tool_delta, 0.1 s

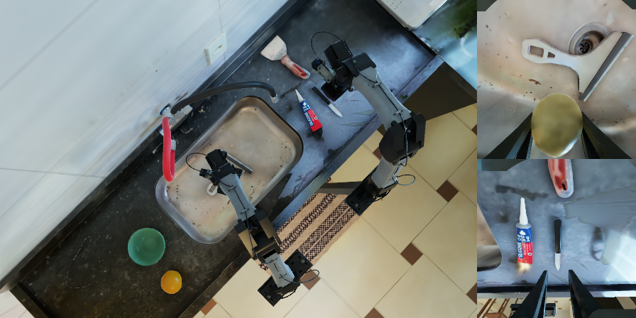R 328 1150 342, 0 100 0, 73 0 68, 32. L -32 1294 20, 7 99 -9, 29 7 96, 62. Camera 1409, 0 100 9, 100 0 0

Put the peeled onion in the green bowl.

R500500500500500500501 L509509472494506500459
